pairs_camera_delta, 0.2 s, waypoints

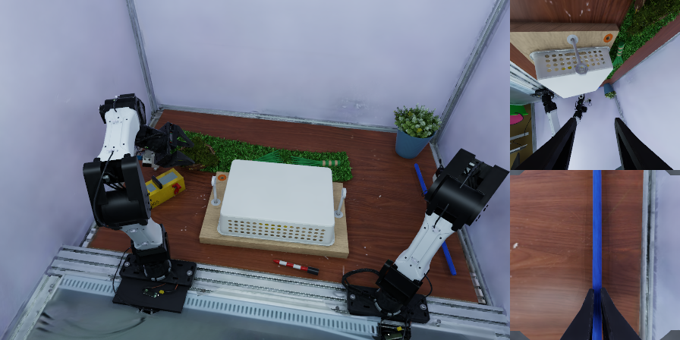R 557 125 1083, 3 28 96, 99 9 -5, 12. L -180 -46 954, 72 28 64, -9 -87 48, 54. Camera 882, 1 -71 -71

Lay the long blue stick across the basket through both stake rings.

R: position x=-28 y=-43 z=-49 rotation rx=+0.2 ry=-7.0 rz=-8.5 grip=-12 | L: position x=+0 y=+0 z=+0 grip=+1
